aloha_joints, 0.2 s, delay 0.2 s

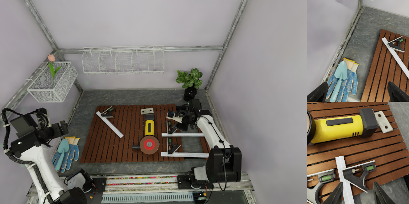R joints 1 79 61 -50 -34 -69, 300 -205 147, 28 56 -78, 95 -28 14, 49. L joints 39 54 68 -62 14 14, 217 426 270, 66 23 -72, 34 -94 0, 94. Camera -123 -64 883, 63 -2 -77, -3 -100 0
[0.685, 0.935, 1.195, -1.087, 0.246, 0.241, 1.00, 0.026, 1.386, 1.069, -0.881, -0.591, -1.202, 0.52]

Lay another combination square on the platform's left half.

[0.685, 0.935, 1.195, -1.087, 0.246, 0.241, 1.00, -0.257, 1.592, 1.041, -1.075, -0.682, -1.878, 0.53]
